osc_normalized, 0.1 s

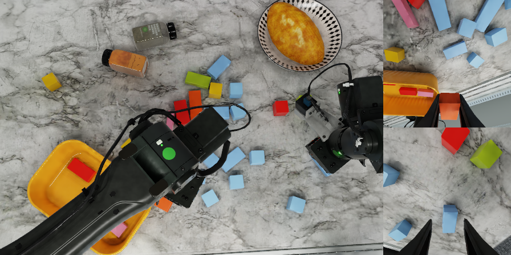R 270 -286 72, 15 1 -99, 56 -82 7, 47. L 205 29 126, -6 0 -100, -52 -85 3, 28. Camera 152 -3 749, 25 -1 -97, -6 -100 0

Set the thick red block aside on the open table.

[0.032, 0.088, -0.001, -0.016, 0.002, 0.083, -0.03, 0.002, 0.019, 0.014, -0.004, -0.009, -0.080, 1.00]
